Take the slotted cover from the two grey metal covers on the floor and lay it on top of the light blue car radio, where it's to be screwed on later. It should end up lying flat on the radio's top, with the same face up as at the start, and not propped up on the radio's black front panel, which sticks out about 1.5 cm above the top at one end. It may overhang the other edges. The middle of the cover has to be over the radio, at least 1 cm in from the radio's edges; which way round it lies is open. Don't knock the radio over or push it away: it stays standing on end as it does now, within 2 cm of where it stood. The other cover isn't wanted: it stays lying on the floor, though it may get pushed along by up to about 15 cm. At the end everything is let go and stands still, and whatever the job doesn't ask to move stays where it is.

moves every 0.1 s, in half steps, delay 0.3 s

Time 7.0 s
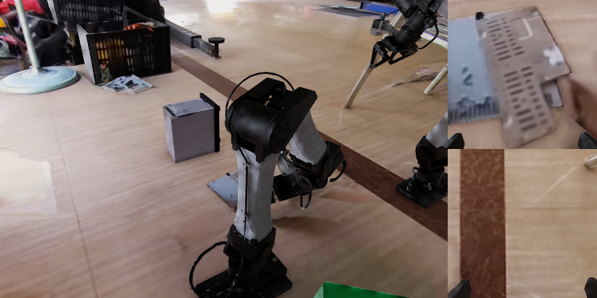C532 R631577501478587544588498547095 L534645422466570563590504544094

L506518512500502494500
L508516512500502494500
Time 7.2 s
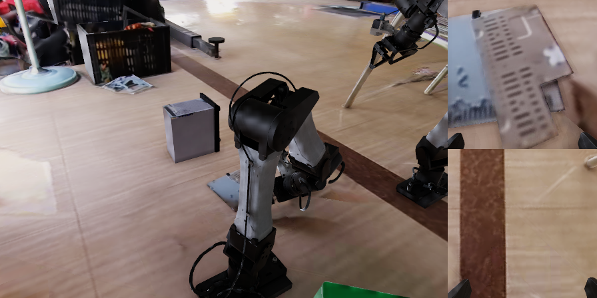C532 R631577501478587544588498547095 L534646423466569564590503544094

L508514512500502494500
L508518508500504494500
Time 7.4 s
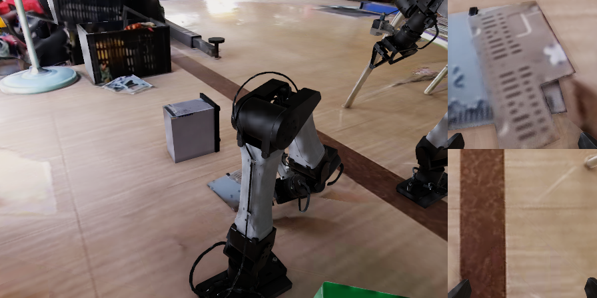C532 R631577501478587544588498547095 L534649424466569564590504544094

L506518506500504496495
L508516506500504494495
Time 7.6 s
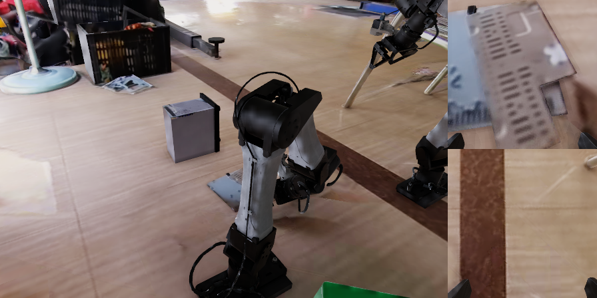C532 R631577501478587544588498547095 L534649424467569564590503544094

L510512508500502494490
L508508508500502494492
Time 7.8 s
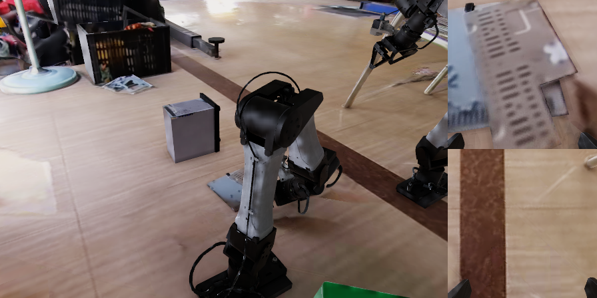C532 R631577501478587544588498547095 L533651424467569564590503544094

L508506508498502494490
L508504506498502494493
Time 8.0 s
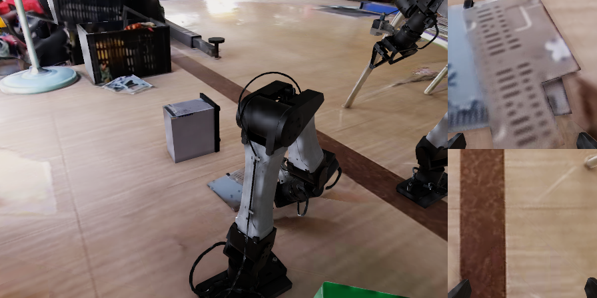C532 R631577501478587544588498547095 L534652424467569564590503543089

L506504506
L508504506
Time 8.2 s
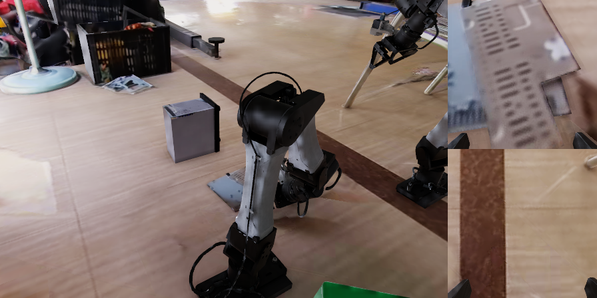C532 R631577501478587544588498547095 L534652424467569564590503543085

L506502506
L506502504
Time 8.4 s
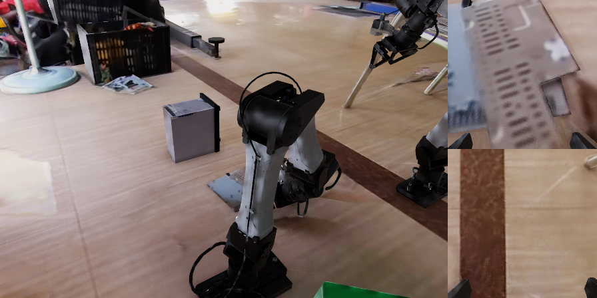C532 R631577501478587544588498547095 L534652424467569564590502543081

L506500502500502498494
L504498502500500500494
